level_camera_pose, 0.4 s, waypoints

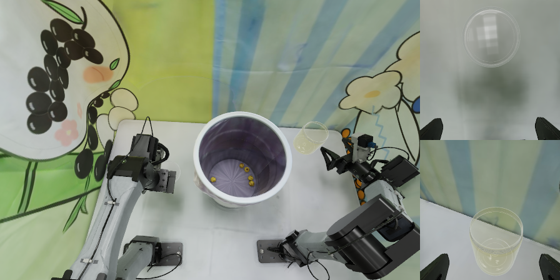R 439 662 320, -36 28 89, 93 1 38, 92. L -173 693 195, 1 99 14, 100 0 -8, 92. Camera 820, 0 89 46, 100 0 0
R610665330464528589593501538092 L457673299501599514600500492092

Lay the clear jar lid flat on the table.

L457671300502599517600499492092
